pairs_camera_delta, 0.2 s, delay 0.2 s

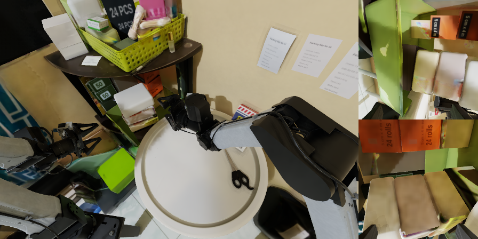R -58 -43 617, -71 -34 61, 25 69 68, 82. L -320 52 619, 64 -39 66, 16 -77 -62, 72. Camera 567, -7 -58 -81

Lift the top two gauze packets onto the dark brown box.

R: position x=-3 y=-7 z=-2 rotation rx=+1.2 ry=-1.0 rz=+0.5 grip=-1 | L: position x=+4 y=-1 z=-5 rotation rx=+1.2 ry=+2.4 rz=-0.5 grip=-1
